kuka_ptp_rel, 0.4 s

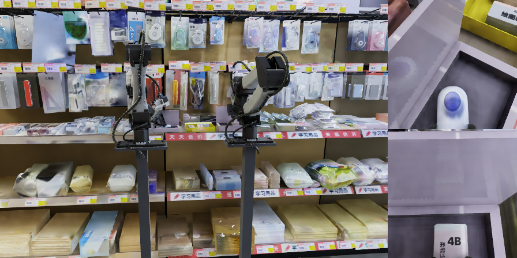R joints 6 38 15 -25 6 6, 223 -225 53, 67 -5 -74, -5 -100 2, 22. L joints 6 75 24 -17 43 57, 239 137 36, 35 -66 -67, -87 -49 2, 24. Camera -1194 157 329, 97 -12 -22, -12 -99 0

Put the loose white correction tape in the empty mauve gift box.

R: PTP_REL {A1 -0.01, A2 1.53, A3 -2.53, A4 4.20, A5 0.01, A6 0.25}
R: GRIP(16.6)
L: PTP_REL {A1 1.36, A2 1.29, A3 0.41, A4 -0.60, A5 1.29, A6 1.64}
L: GRIP(18.8)
